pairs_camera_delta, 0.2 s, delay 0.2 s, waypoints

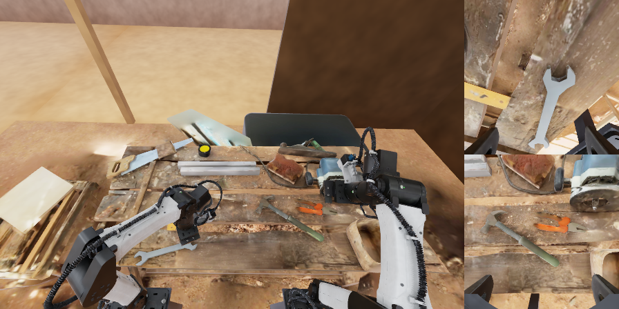R 348 127 635, -2 21 98, 100 4 1, 94. L -179 299 745, -14 65 75, 43 72 -54, 79. Camera 869, 3 -65 -76

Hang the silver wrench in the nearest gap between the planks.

L: position x=+17 y=+30 z=+13 rotation rx=-4.8 ry=+2.4 rz=+9.5
